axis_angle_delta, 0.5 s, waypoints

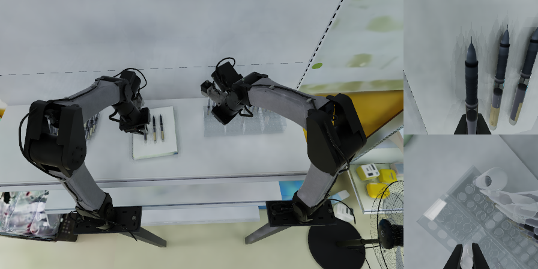R 324 -73 96, 25 23 -94, 71 -70 2, 11. L 296 204 51, -6 -20 -98, 10 -98 19, 9. Camera -132 -4 831, 46 0 -89, -3 -100 -2

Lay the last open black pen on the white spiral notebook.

right position: 0.2 0.0 -0.7; rotation: -0.09 -0.75 0.65 1.1; gripper: 0.0
left position: 0.2 -0.1 -1.0; rotation: -0.33 -0.92 -0.22 1.0; gripper: 0.0
